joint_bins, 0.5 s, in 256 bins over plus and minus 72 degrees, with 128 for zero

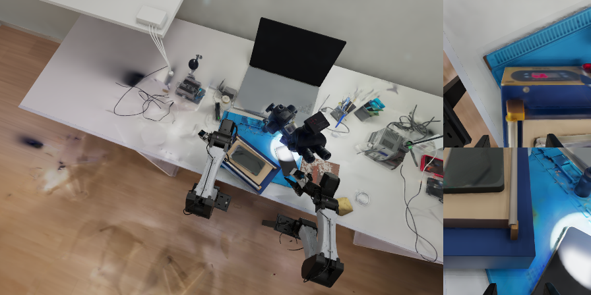R joints 2 54 33 -36 -50 -54, 211 -94 144, 32 78 -54, 94 -35 6, 36. L joints 2 71 70 -84 -5 -68, 201 255 182, 8 10 -99, 94 -35 4, 44. Camera -64 145 1220, 27 10 -96, 34 -94 0

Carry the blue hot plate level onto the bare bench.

128 129 128 128 127 127 96 128 128 128 128 128 128 118
